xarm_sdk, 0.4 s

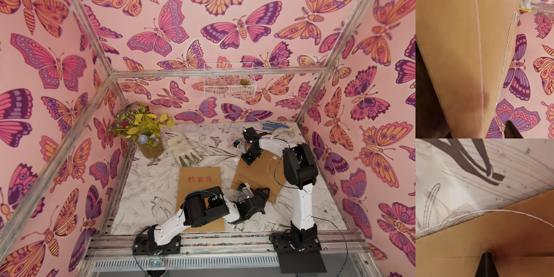R 414 -156 20, 11 11 -99, 70 -71 0, 0. L 212 -220 38, 61 -73 -32, 32 -14 94, 40. Camera -126 73 891, 64 0 -77, -2 -100 -2
right.set_servo_cartesian([414.2, -155.5, 19.6, 180.0, -9.0, 44.7])
right.set_gripper_position(0)
left.set_servo_cartesian([212.5, -219.8, 37.5, 108.7, 8.2, 42.8])
left.set_gripper_position(364)

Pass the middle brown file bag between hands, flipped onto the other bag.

right.set_servo_cartesian([411.3, -158.9, 15.3, 180.3, -7.6, 44.7])
left.set_servo_cartesian([212.3, -219.2, 35.6, 109.1, 8.1, 42.9])
left.set_gripper_position(323)
